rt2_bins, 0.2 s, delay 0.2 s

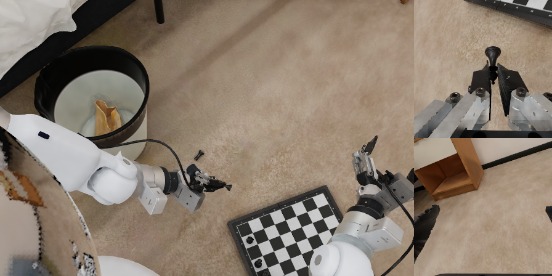R 669 -69 315, 96 23 -16, 16 -92 -37, 101. L 429 183 102, 70 -41 -59, -69 -15 -71, 9. Camera 122 -76 1142, 32 32 -89, 71 -70 0

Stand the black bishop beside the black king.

0 128 128 128 128 128 128 0 119 108 134 169 114 85 255
